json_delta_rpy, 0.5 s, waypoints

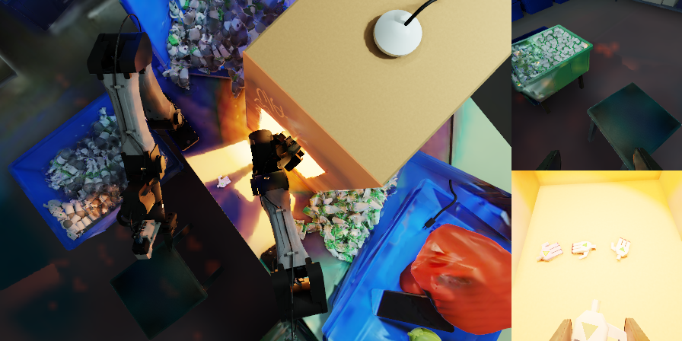R 268 11 125, 79 12 -61, 13 -99 -4, 40. L -219 -4 173, -51 -74 -44, -82 57 -1, 54. Camera 79 -42 974, 4 6 -100, 80 -60 0

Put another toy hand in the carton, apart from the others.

{"right": {"position": {"x": 55.5, "y": -8.8, "z": -52.9}, "rotation": {"roll": -2.8, "pitch": 6.2, "yaw": -1.2}, "grip": 0.38}, "left": {"position": {"x": 0.1, "y": 0.0, "z": 0.0}, "rotation": {"roll": 0.0, "pitch": 0.1, "yaw": 0.1}, "grip": 0.60}}
